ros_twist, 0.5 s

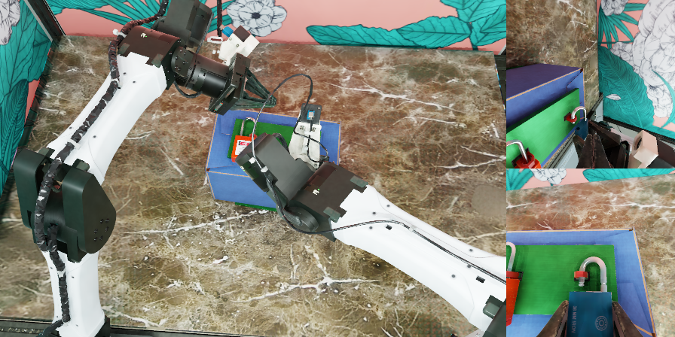R 331 -45 191, 71 -7 -70, -14 -99 -4, 37. L 413 17 245, -5 -88 -47, -6 -46 88, 0. Camera -3 3 873, 41 5 -91, 6 -100 -2

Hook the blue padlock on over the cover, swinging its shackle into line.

right_twist: {linear: {x: -0.007, y: 0.001, z: -0.026}, angular: {x: -0.06, y: 0.05, z: 0.00}}
right_gripper: {position: 0.023}
left_twist: {linear: {x: 0.000, y: 0.000, z: 0.000}, angular: {x: 0.00, y: 0.00, z: 0.00}}
left_gripper: {position: 0.000}
